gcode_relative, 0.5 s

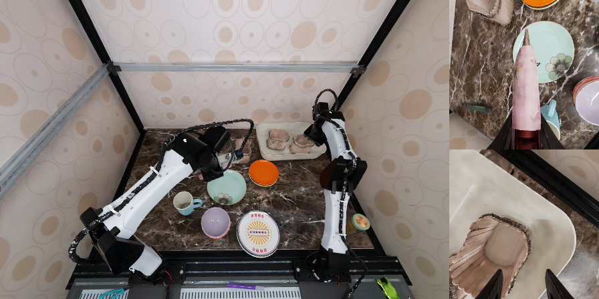R 548 -415 127, 30 -30 -91, -78 -62 -5, 46. L 294 95 255, 39 -15 -91, -88 -33 -33, 23. Camera -57 66 794, 64 -2 -77, -1 -100 1

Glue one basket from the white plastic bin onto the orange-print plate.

T1 G91 G1 X4.4 Y-10.2 Z-38.0 A0.0 B1.9 C-0.8 S46.0
T2 G91 G1 X0.0 Y0.0 Z0.0 A0.0 B0.0 C0.0 S0.0
